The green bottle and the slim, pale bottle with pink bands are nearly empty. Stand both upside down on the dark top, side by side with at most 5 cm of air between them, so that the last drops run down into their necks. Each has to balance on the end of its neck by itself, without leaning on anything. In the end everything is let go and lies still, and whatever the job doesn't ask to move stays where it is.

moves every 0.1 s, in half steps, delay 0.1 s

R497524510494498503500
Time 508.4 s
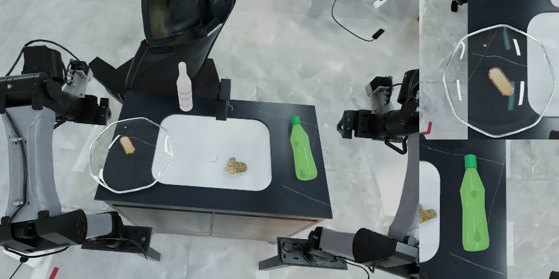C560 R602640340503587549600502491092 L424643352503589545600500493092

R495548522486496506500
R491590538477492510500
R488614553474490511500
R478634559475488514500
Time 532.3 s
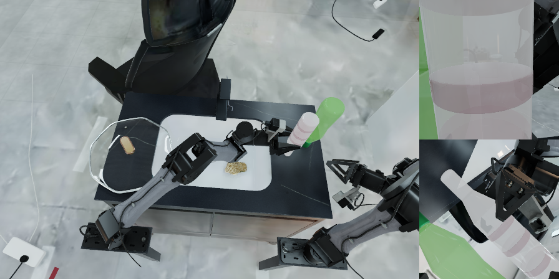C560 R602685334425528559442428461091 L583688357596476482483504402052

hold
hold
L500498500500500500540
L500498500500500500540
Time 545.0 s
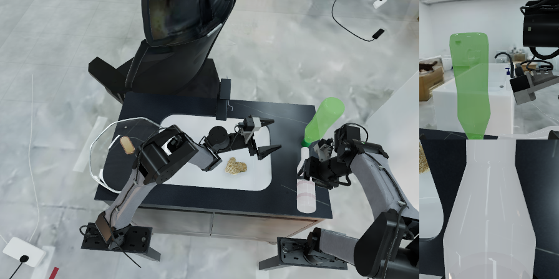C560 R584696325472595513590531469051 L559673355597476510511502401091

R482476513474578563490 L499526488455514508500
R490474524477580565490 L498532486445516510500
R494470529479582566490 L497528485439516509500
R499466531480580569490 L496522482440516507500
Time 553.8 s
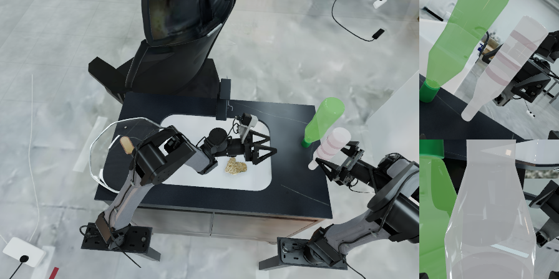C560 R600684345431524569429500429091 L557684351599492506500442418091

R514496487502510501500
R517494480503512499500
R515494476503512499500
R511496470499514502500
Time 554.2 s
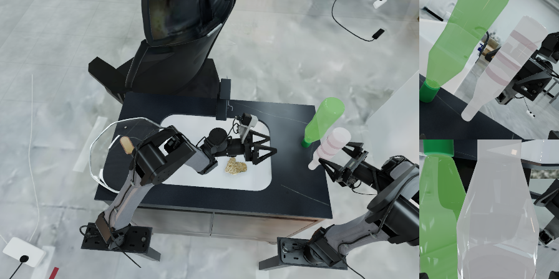C560 R603683343435524572426501433091 L557684351599492506500442418091

R509498466499514502500
R509496462499516502500
R512496459499516502500
R511498454499518502500
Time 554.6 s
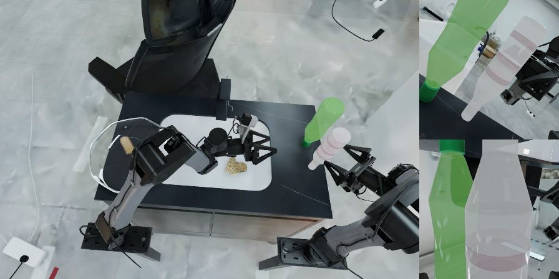C560 R606681339441524577421501439091 L557684351599492506500442418091

R509498448499520502500
R503498443499520502500
R501494442499520502500
R497496444499518502500
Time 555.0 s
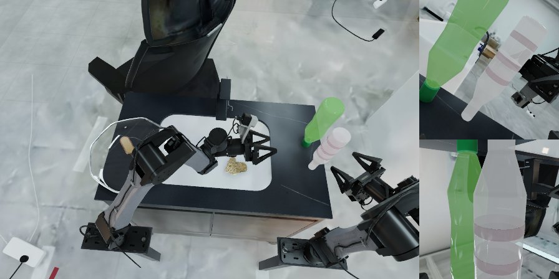C560 R610679332451524584414501450091 L557684351599492506500442418091

R492498446498516504500
R486502457496510503500
R483504464496506503500
R478506477
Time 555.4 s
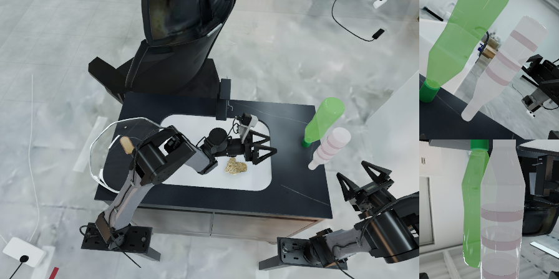C560 R613678325461523589409501459091 L557684351599492506500442418091

R479508484
R479510489
R482512491
R484512492
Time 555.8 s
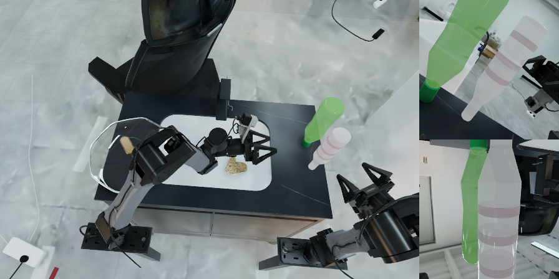C560 R612677324461522590408502460091 L557684351599492506500442418091

R484512492
R489510492
R492506494
R496502498
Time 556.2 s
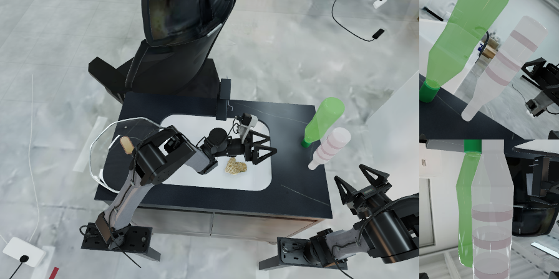C560 R610678323461523589409500459091 L557684351599492506500442418091

hold
hold
hold
hold
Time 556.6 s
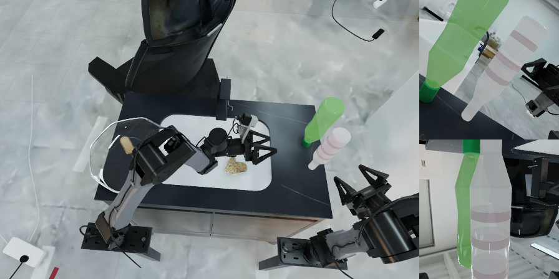C560 R610678323461524589409500459091 L557684351599492506500442418091

hold
hold
hold
hold
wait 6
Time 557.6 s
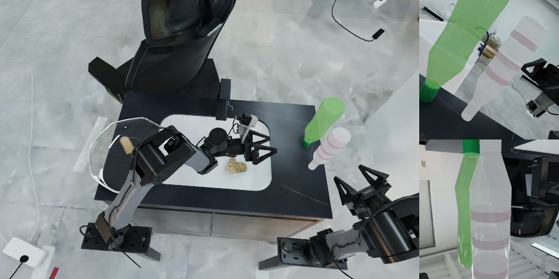C560 R610678323461524589409500459091 L557684351599492506500442418091

done
